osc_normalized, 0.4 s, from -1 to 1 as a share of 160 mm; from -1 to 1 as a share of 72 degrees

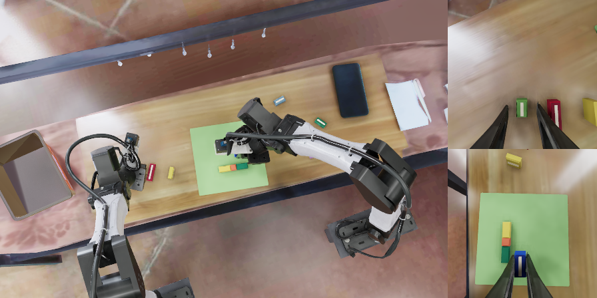R 314 -36 51, 9 49 -87, 98 -18 0, 15. L 387 244 14, 41 -27 -87, -54 -84 1, 41. Camera 79 91 1304, 20 -7 -98, -35 -94 0

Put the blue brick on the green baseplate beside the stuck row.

[-0.089, 0.024, -0.162, -0.007, 0.022, 0.030, 0.83, 0.000, 0.000, 0.000, 0.000, 0.000, 0.000, 0.12]
